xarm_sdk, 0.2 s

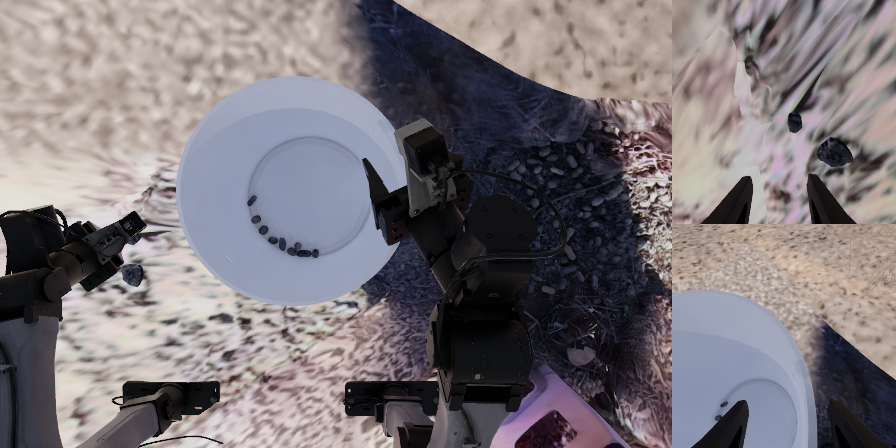R 468 -174 396, 74 39 -55, 40 -91 -10, 59. L 334 300 114, 17 1 -99, -81 -56 -15, 41. Camera 428 -104 948, -7 -1 -100, 0 -100 1
right.set_servo_cartesian([467.8, -174.3, 395.8, -170.1, -55.9, 15.6])
right.set_gripper_position(549)
left.set_servo_cartesian([334.4, 300.0, 113.9, -171.6, -4.7, -56.0])
left.set_gripper_position(379)

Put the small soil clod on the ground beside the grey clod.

right.set_servo_cartesian([460.9, -182.2, 431.2, -174.4, -61.7, 17.4])
right.set_gripper_position(558)
left.set_gripper_position(381)
